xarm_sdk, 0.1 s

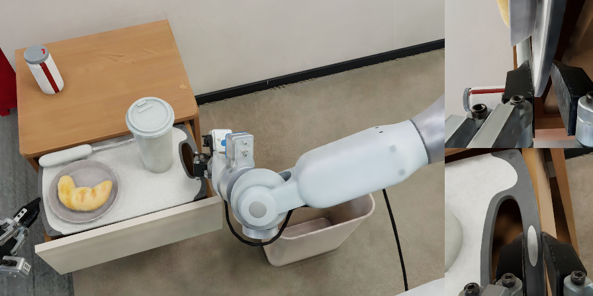R 566 -38 345, 75 14 -64, -5 -96 -27, 13. L 564 308 352, 65 -76 -1, -1 1 -100, 14. Camera 92 77 1134, 51 -18 -84, -34 -94 0
right.set_servo_cartesian([565.7, -38.0, 345.3, -157.6, -45.9, -19.5])
right.set_gripper_position(111)
left.set_servo_cartesian([564.0, 308.3, 352.2, -90.7, -0.3, -139.8])
left.set_gripper_position(120)

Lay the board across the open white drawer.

right.set_servo_cartesian([565.6, -38.0, 345.3, -157.5, -46.0, -19.6])
right.set_gripper_position(0)
left.set_servo_cartesian([566.0, 323.1, 357.4, -90.2, -1.9, -138.8])
left.set_gripper_position(182)
